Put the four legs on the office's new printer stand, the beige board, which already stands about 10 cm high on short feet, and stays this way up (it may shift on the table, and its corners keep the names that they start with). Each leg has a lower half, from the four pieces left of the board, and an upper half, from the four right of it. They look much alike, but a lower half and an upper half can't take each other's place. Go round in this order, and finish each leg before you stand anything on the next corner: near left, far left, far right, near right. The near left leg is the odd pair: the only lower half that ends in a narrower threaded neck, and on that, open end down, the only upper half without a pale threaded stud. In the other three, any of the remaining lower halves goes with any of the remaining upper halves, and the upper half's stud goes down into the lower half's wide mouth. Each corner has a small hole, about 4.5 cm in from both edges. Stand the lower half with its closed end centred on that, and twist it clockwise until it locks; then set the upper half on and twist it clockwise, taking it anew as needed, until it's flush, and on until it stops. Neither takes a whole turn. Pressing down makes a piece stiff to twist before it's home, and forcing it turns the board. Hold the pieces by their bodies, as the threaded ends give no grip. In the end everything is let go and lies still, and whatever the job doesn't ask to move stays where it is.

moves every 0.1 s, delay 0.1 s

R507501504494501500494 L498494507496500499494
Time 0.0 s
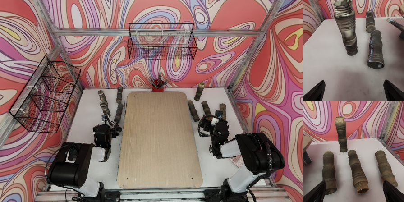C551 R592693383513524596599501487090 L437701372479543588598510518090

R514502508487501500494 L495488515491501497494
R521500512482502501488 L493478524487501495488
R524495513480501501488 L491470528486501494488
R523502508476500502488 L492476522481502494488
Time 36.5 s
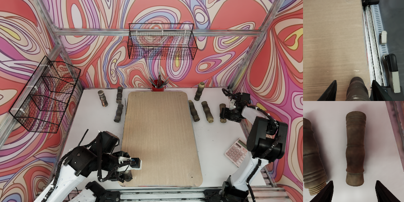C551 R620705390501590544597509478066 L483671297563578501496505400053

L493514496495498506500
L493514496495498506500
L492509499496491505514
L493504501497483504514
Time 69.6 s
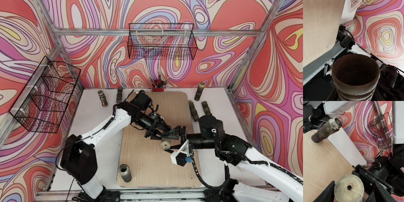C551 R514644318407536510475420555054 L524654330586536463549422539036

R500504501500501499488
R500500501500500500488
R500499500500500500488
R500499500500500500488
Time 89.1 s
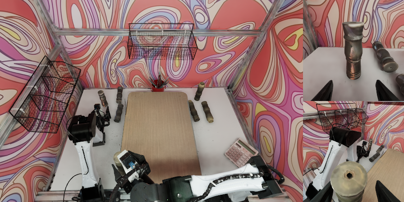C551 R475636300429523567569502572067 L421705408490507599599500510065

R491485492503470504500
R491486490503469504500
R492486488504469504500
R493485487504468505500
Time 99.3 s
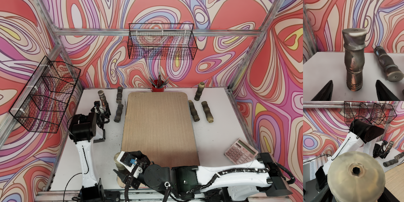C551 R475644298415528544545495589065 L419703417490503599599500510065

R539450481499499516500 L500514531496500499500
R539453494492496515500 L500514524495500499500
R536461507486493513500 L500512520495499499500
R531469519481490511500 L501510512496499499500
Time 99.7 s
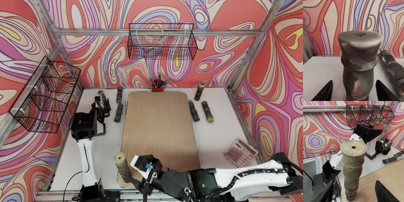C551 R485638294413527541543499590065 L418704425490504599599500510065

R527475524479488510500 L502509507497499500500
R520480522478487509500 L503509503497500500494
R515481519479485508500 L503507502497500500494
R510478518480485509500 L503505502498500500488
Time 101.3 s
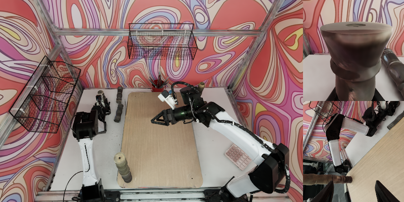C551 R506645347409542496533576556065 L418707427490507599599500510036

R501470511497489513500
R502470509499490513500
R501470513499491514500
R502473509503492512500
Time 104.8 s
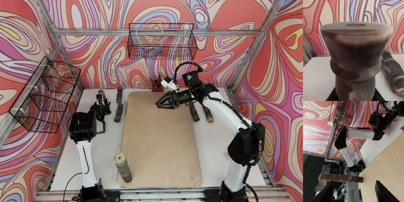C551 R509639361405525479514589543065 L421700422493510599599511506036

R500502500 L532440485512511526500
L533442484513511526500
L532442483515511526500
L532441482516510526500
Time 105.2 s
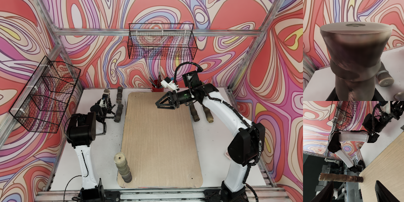C551 R509639361405525479514589543065 L430691416503508600594533495036

L533440481517510526500
L533440481517510526500
L533440480517510526500
L532443479517510525500
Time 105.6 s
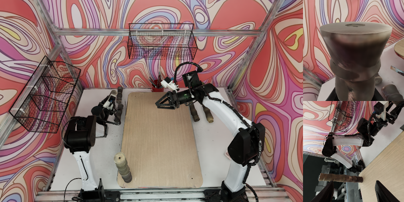C551 R509639361405525480514589543065 L440682409512503599583555488036

L533446478516510525500
L533450478515510525500
L533454477514510524500
L533457477513510524500
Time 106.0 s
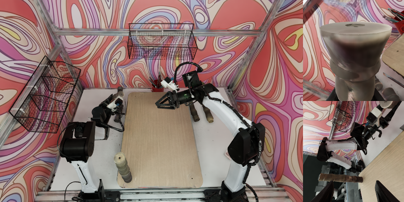C551 R509639361405525480514589543065 L450671402523497597566574486036

L532461476512510524500
L533463476512509524500
L533465475512509523500
L533467475512509523500
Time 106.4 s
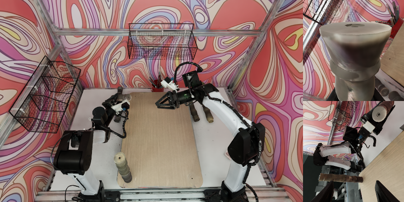C551 R509639361405525480515589542065 L460662395534495594546588488036

L532468475511509523500
L531469475511509523500
L531469474511509523500
L531472474511509522500
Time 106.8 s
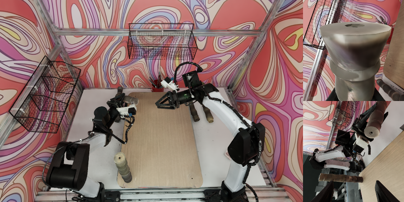C551 R509639361405525480515589542065 L470654387545495589524597493036

L531474474511509522500
L521481482508506516500
L518480484508505515500
L517478486508505513500
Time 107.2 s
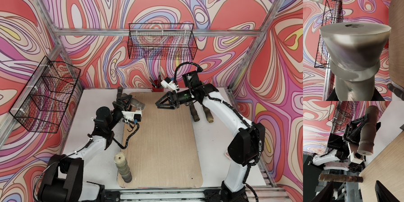C551 R509640361405525480515589542065 L478651380553499585505600498036

L518473485509505513500
L513471489509504508500
L511470492509503507500
L509471493508503506500
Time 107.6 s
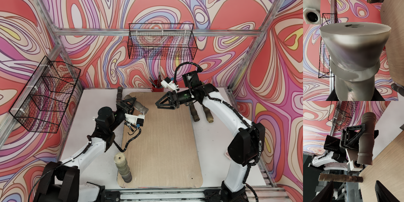C551 R509640361405525480515589542065 L482650376557504582493600501036

L510470492508503505500
L509468493509503504500
L508468494509502503500
L508469495508502503500
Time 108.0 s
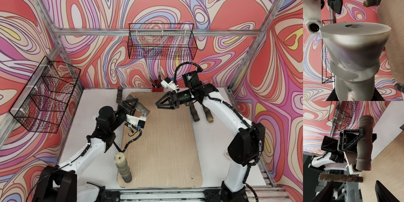C551 R509640361405525480515589542065 L485649374559506580486599503036

L508469494508502502500
L507467494509502502500
L504469496508501500500
L502470498507500499500
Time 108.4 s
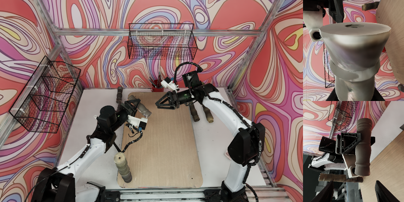C551 R509640361405525480515589542065 L487648372561508579482598505036

L501471499507500498500
L501471500507500498500
L501470500507500498500
L501470500507500497500
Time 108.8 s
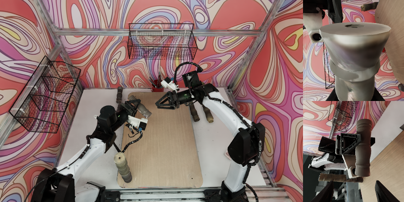C551 R509640361405525480515589542065 L487648372561508579481598505036

L501473499507500497500
L500484499504500498500
L500493500
L500496501
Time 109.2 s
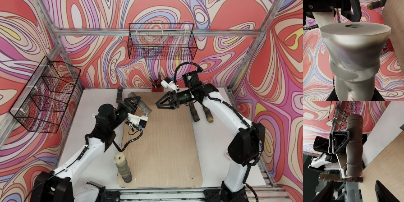C551 R509640361405525480515589542065 L487641372562503579482598510036

L500497501
L500497501
L500498501
hold
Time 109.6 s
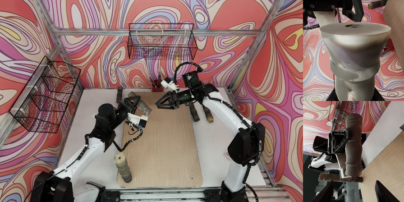C551 R509640361405525480515589542065 L487641372562503579483598511036

hold
hold
hold
hold
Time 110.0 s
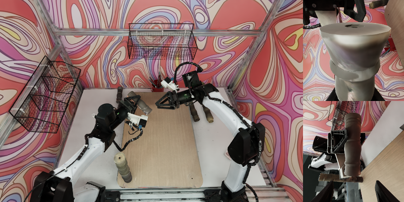C551 R509640361405525480515589542065 L487640372561502579483598511036

hold
R492501498
R483502495
R475504494
R471503494501501501500
R473501497
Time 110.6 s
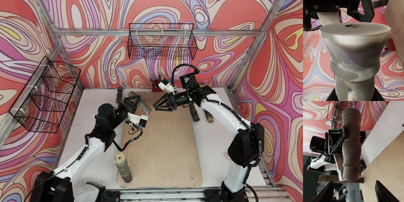C551 R503642358406525478515590540065 L487640372561502579483598511036

R478499502503503501500
R481498504503503502500
R484498504503502502500
R486500503503502501500
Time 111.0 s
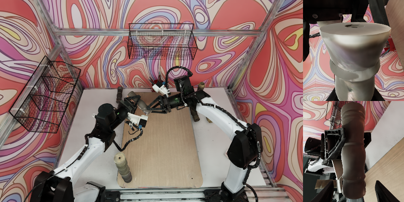C551 R498643357406525479515590540065 L487640372561502579483598511036

R489498504503501501500
R489500503
R488501503
R487502503
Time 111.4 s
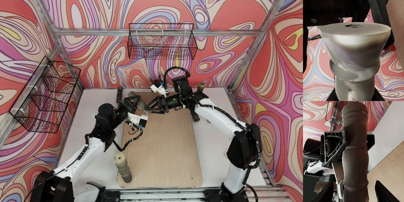C551 R496642357405525480515590540065 L487640372561502579483598511036

R487503503
R490504505
R492505506
R493505506501501500494
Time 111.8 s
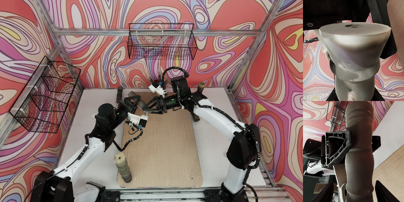C551 R494642356405525480515590541065 L487640372561502579483598511036

R494505506501501500494
R494506505501501500488
R494506505501501500488
R494506504501500500488
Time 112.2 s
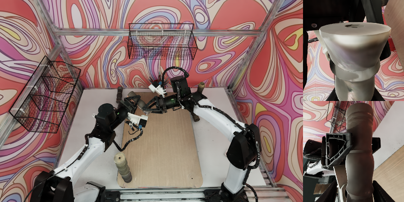C551 R494642357405525481515590541050 L487640372561502579483598511036

R495505503501500500488
R496504501500499500488
R499501501500500500488
R500499500500500500488
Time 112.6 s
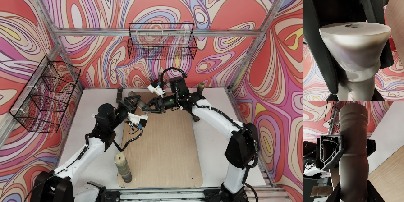C551 R493643357405525481516590542037 L487640372561502579483598511036

R500499500500500500488
R500499500500500500494
R500499500500500500494
R500499500500500500494
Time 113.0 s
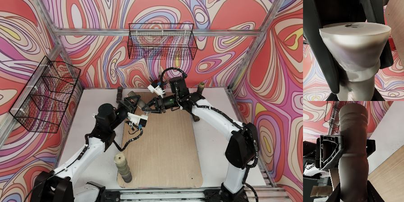C551 R493644357405525481516590542036 L487640372561502579483598511036

R500499500500500500504
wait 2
L500501499500500500530
L500501500500500500530
L500501500500500500518
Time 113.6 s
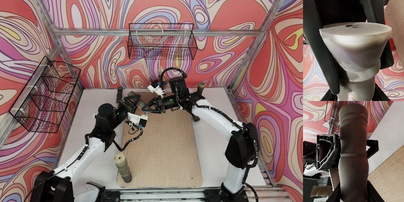C551 R493644357405525481516590541036 L487640372561502579483598511056

R501498500
R501498500
R501498500
R501498500 L493501490
R501498500 L485501481
L478501471
R500498500 L474503466
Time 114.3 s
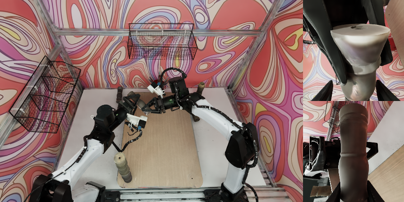C551 R493644357405525481516590541036 L484638368561499579484598513065

R504498508506500503500 L482507476492502495500
R508498516512501506500 L491513487485504490500
R511498522519502509500 L498517496479505485500
R512498525523502510500 L500517498477504481500
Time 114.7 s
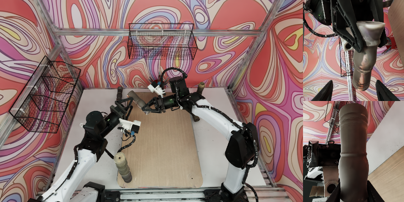C551 R493643360404524483513587547036 L480636362562498578492599509065

R511500519525501510500 L501513499478503479500
R509498513527499510500 L501510499478502478500
R507497508529498510500 L501509500478502478500
R507495505530497510500 L501507499479502478500
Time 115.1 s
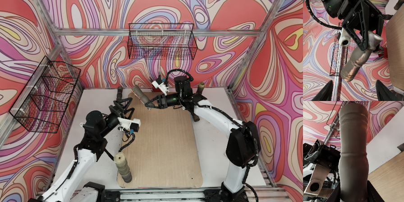C551 R496645366402519490509577563036 L481637361564499577512599491065

R508493504531496510500 L502506500479502477500
R508492503531496510500 L502505499479502477500
R508491502531497510500 L503503500480502477500
R508493502531497509500 L503501499481502477500
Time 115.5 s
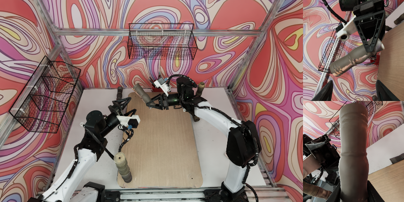C551 R497645368401514492502560580036 L481637361565500576532591474065

R508494501531498509500 L503500499481502477500
R508493502531499509500 L504499499482503477500
R507495501531499508500 L504499499482503477500
R507494500531499508500 L505498499482503477500
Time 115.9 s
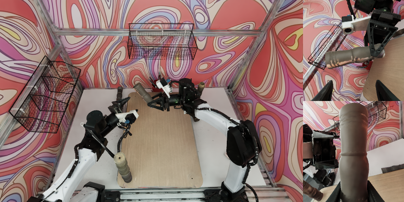C551 R498645369401509493497538593036 L482637361565498576550576459065

R505495499531498508500 L505497499482503477500
R504499499530498508500 L505497499482503477500
R503500499522498506500 L504496500482503477500
R503503500515499504500 L504495500482503477500
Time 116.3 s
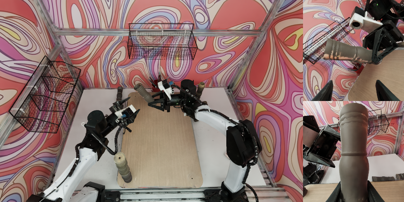C551 R498642369400503493493512599036 L483636361566497575563556446065

R503506501508500502500 L504494500483503477500
R503509501504500501500 L504493500483503477500
R503511502 L504492500484503477500
R503512502 L504492500484503477500
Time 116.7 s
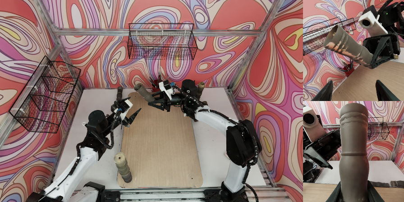C551 R498641369400501492492504600036 L485636361567496574571531437065

R503510502 L504491500484503477500
R502506501 L504491500484503477500
L504491500484503477500
L503490501484503477500
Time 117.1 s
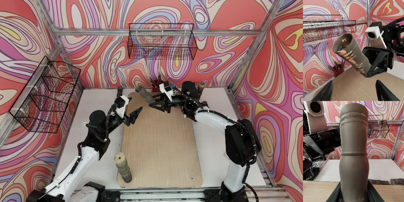C551 R499644369400502493493505600036 L486634361568494573573504432065

L502490501484502477500
L502490502484502477500
L502489502484502477500
L502489502484501478500
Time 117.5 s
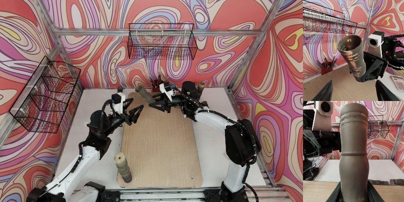C551 R499644369400502493493504600036 L487633361569492572570480431065

L500490502489500484500
L499489502495499490500
L498490502499499494500
L498491502501499496500
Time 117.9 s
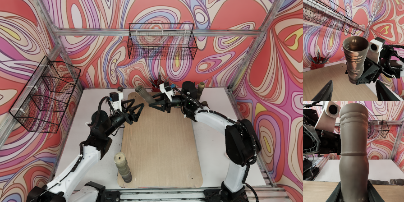C551 R499644369400502493493504600036 L488633361569492572564460434065

L498491502502499498500
L498492501503499499500
L498492501503499499500
L498495501
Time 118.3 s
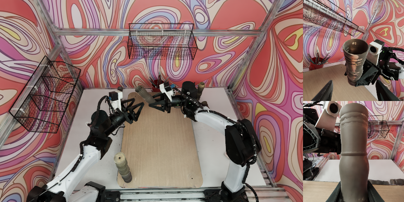C551 R499644369400502493493504600036 L488631362568490572563460434065

L498497501
hold
hold
hold
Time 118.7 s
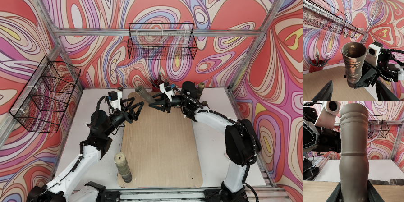C551 R499644369400502493493504600036 L488631362568488572563460434065

hold
L506501505
L511500510
L515500516
L516499515
L514497513
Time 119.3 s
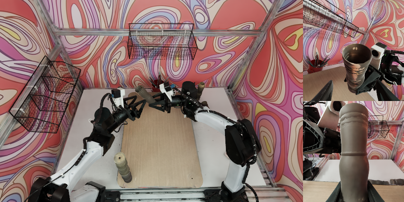C551 R499644369400502493493504600036 L492631366568489572563459434065

L511496510
L509496508
L508497506
L507498505
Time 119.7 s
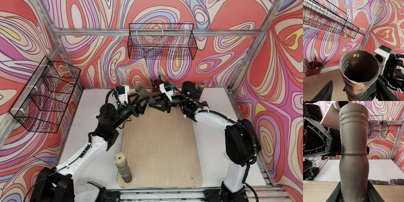C551 R499644369400502493493504600036 L494630370568489573564459435065

L507498505
L507498505
L507499505
L506500503
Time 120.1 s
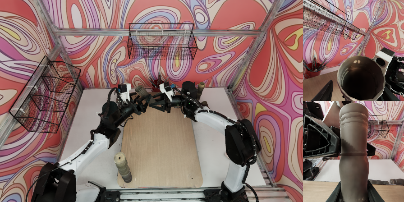C551 R499644369400502493493505600036 L496630372567489573564459435065

L504500501
L502500499502499501494
L502500499502499501494
L502500498502500501488
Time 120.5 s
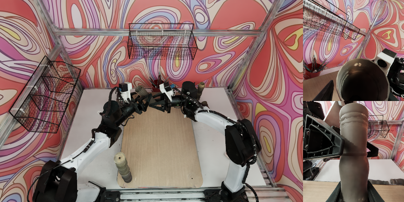C551 R499644369400502493493505600036 L497630373567488573564459435060

L502501498501500501488
L502502499501500501488
L501502499500500501488
L500502499500500501488
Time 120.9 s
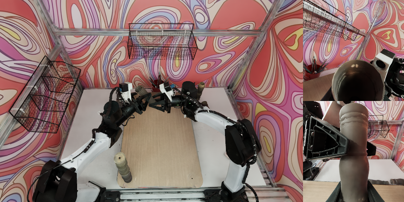C551 R499644369400502492493505600036 L497629372567487573564460434042

L500503500499500501488
L500503500499500500488
L500503500499500500488
L500502500499500500494
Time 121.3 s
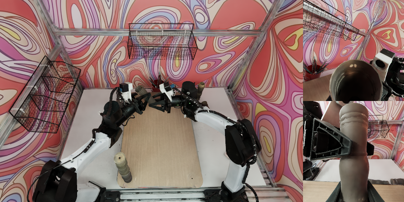C551 R499644369400502493493505600036 L497629372567488573565461434036

L500502500499500500494
L500502500499500500494
L500502500499500500504
L500502500
L500502500
L500502500
L500502500
L500502500
L500502500
L500502500
L500502500
L500502500
hold
L500502500
R500499500500500500530 L500502500
